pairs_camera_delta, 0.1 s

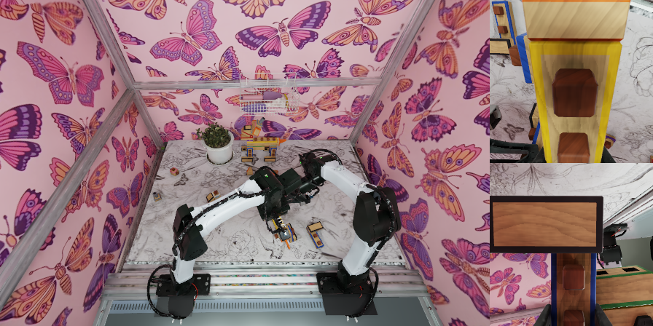R 146 147 828, -78 56 28, 23 67 -70, 31. L 111 193 760, 20 56 80, -93 36 -2, 31. Camera 908, -2 -62 -79

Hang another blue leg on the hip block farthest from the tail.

R: position x=-3 y=+0 z=+0 rotation rx=+0.0 ry=-0.3 rz=-0.4 grip=-31 | L: position x=+0 y=+0 z=+0 grip=-31
